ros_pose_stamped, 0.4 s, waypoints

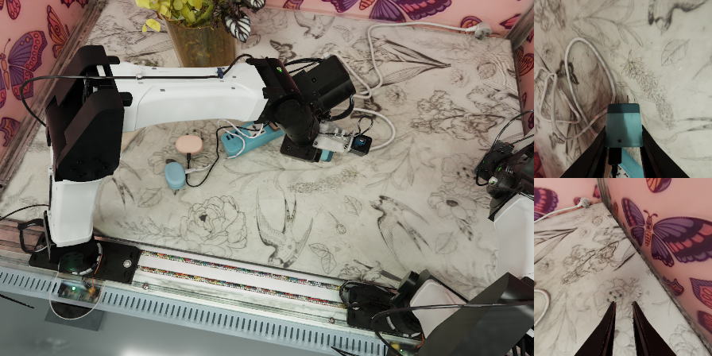R 281 -450 121, 67 -35 -65, -46 -89 0, 24. L 277 -102 81, 24 -32 -92, -94 17 -30, 40. Camera -102 -69 700, 43 7 -90, 17 -98 0
right_pose: {position: {x: 0.2814, y: -0.4504, z: 0.1209}, orientation: {x: 0.883, y: -0.217, z: 0.404, w: 0.099}}
right_gripper: {position: 0.0240}
left_pose: {position: {x: 0.2772, y: -0.1023, z: 0.0805}, orientation: {x: 0.611, y: -0.764, z: 0.205, w: 0.008}}
left_gripper: {position: 0.0403}

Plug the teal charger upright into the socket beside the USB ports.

right_pose: {position: {x: 0.2817, y: -0.4505, z: 0.1210}, orientation: {x: 0.883, y: -0.215, z: 0.404, w: 0.100}}
right_gripper: {position: 0.0249}
left_pose: {position: {x: 0.2800, y: -0.0572, z: 0.0945}, orientation: {x: 0.517, y: -0.845, z: 0.084, w: -0.103}}
left_gripper: {position: 0.0000}
